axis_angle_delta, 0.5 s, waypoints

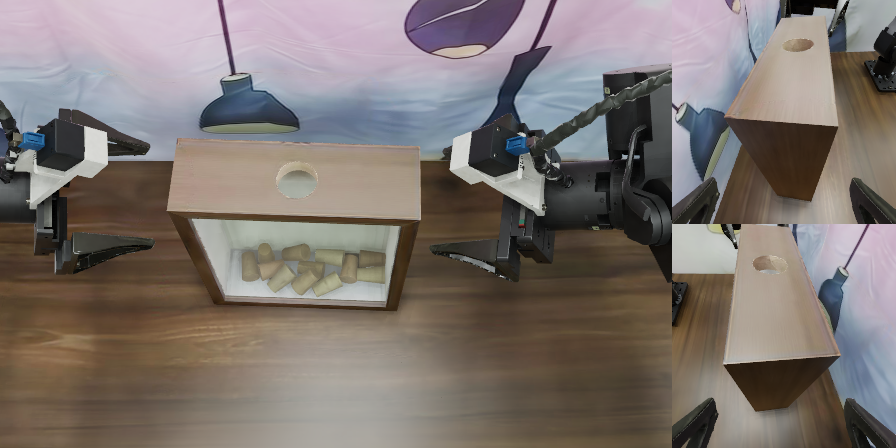R 286 -100 248, 20 85 -49, 98 -17 10, 92. L 295 188 241, 14 -91 -38, -99 -12 -9, 92. Camera -3 5 859, 40 0 -92, 0 -100 0

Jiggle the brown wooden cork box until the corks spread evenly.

right position: 0.1 0.0 0.1; rotation: -0.25 0.87 0.43 0.3; gripper: 9.3
left position: -0.1 0.0 0.3; rotation: 0.49 -0.87 0.06 0.8; gripper: 9.3
